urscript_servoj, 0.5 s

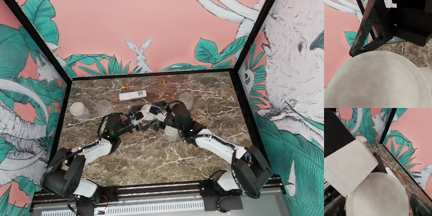R joints 39 82 52 15 -19 -24, 320 19 244, 51 82 -27, 85 -43 29, 90. L joints -32 89 36 46 31 23, 339 26 202, 51 -86 -11, -83 -45 -32, 84. Camera -82 -28 992, 49 -1 -87, -6 -100 -2
servoj([0.6835, 1.4310, 0.9016, 0.2558, -0.3229, -0.4148]) # right
rq_move(3) # right
servoj([-0.5533, 1.5615, 0.6367, 0.7995, 0.5468, 0.3998]) # left
rq_move(19) # left

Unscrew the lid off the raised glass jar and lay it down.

servoj([0.6840, 1.4420, 0.9070, 0.2573, -0.3320, -0.4254]) # right
rq_move(0) # right
servoj([-0.5541, 1.5643, 0.6403, 0.7983, 0.5480, 0.3958]) # left
rq_move(71) # left
